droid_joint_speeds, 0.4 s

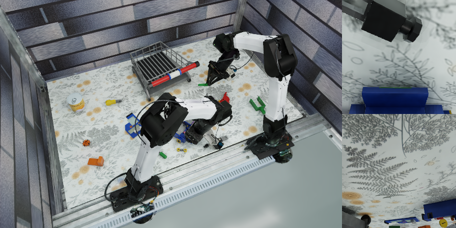R joints 6 109 82 -63 -33 96, 342 -175 91, -6 55 -83, -100 -2 6, 12. L joints -75 111 76 -60 -19 73, 140 4 34, 30 17 -94, -51 86 0, 65. Camera -344 303 955, 55 -22 -81, -38 -92 0

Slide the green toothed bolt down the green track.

[0.00, 0.00, 0.00, 0.00, 0.00, 0.00, 0.93, 0.00, 0.01, 0.00, 0.00, 0.00, 0.01, 0.32]
